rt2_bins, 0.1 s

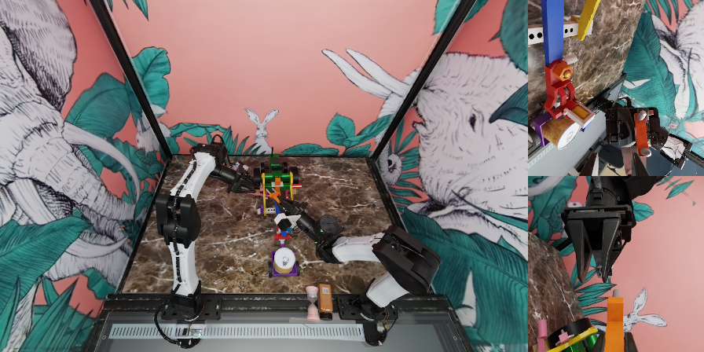R 301 5 237, 65 73 20, 30 -49 82, 12. L 353 94 234, -17 -88 -45, 26 -48 84, 23. Camera -118 71 880, 63 -2 -77, 0 -100 2

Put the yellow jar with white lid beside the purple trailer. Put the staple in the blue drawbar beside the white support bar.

0 130 127 126 122 136 128 255 125 135 126 128 118 126 192
